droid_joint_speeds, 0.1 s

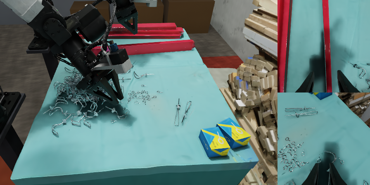R joints 25 85 31 -8 39 46, 305 -205 40, 60 -41 -68, -53 -84 4, 20. L joints -25 98 71 -42 -10 -27, 365 94 97, 39 1 -92, 7 -100 2, 41. Camera 331 -604 391, 6 76 -64, 100 -7 0

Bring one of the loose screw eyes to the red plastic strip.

[0.01, 0.06, -0.05, 0.14, 0.03, 0.00, 0.80, -0.01, 0.09, -0.08, 0.17, 0.00, -0.04, 0.57]
